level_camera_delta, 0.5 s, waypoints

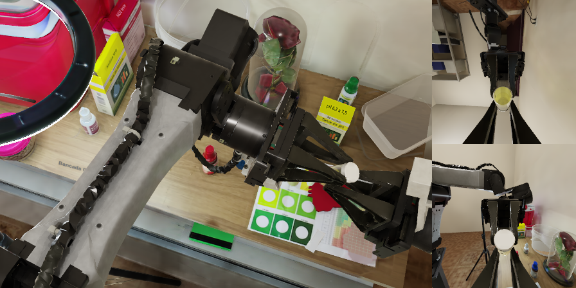R 140 510 215, -90 -18 40, 40 0 92, 19. L 135 478 218, 91 16 -39, 39 -1 92, 22. Camera 777, 0 89 46, 100 0 0

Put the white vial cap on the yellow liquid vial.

R505467498510500510495 L496527510498496511495
